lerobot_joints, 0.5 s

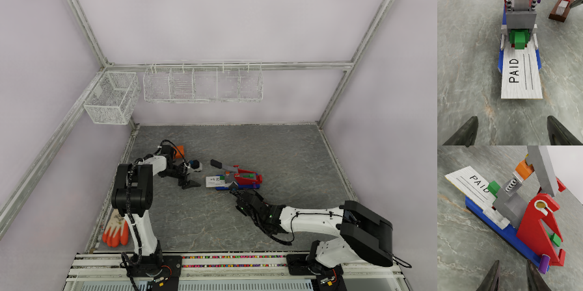R joints 60 84 35 6 36 -6, 261 -46 88, 80 23 -55, 52 -71 47, 30. L joints -2 111 66 -36 54 82, 354 154 57, 6 -81 -59, -100 -5 -3, 74. Camera -118 54 881, 63 0 -78, -1 -100 -1
{"right_j1.pos": 60.4, "right_j2.pos": 84.0, "right_j3.pos": 34.9, "right_j4.pos": 6.5, "right_j5.pos": 36.4, "right_j6.pos": -6.3, "right_grip.pos": 33, "left_j1.pos": -1.9, "left_j2.pos": 111.1, "left_j3.pos": 66.4, "left_j4.pos": -36.0, "left_j5.pos": 54.2, "left_j6.pos": 81.7, "left_grip.pos": 81}

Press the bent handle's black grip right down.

{"right_j1.pos": 60.4, "right_j2.pos": 84.0, "right_j3.pos": 34.9, "right_j4.pos": 6.5, "right_j5.pos": 36.4, "right_j6.pos": -6.3, "right_grip.pos": 34, "left_j1.pos": -3.8, "left_j2.pos": 111.6, "left_j3.pos": 63.3, "left_j4.pos": -31.6, "left_j5.pos": 57.7, "left_j6.pos": 78.4, "left_grip.pos": 83}
